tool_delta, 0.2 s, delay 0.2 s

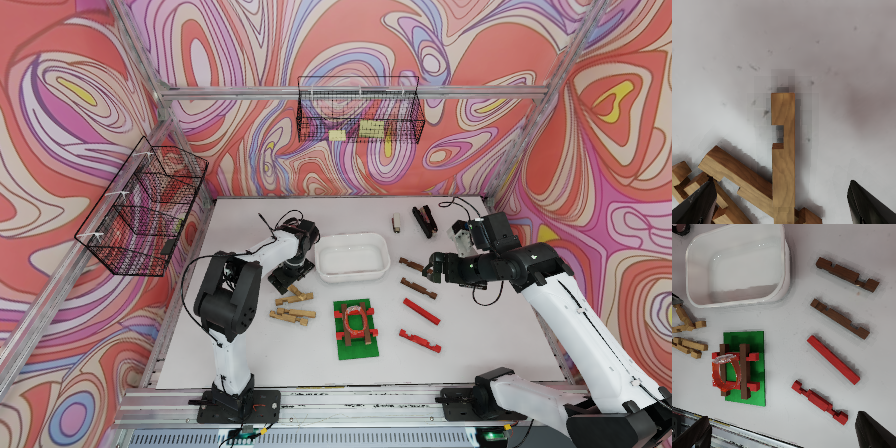R 258 634 365, -35 85 38, 93 36 5, 87. L -146 831 453, -20 98 6, 66 9 75, 80. Camera 885, 0 77 64, 100 0 0

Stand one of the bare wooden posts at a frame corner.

L500503505505499501454
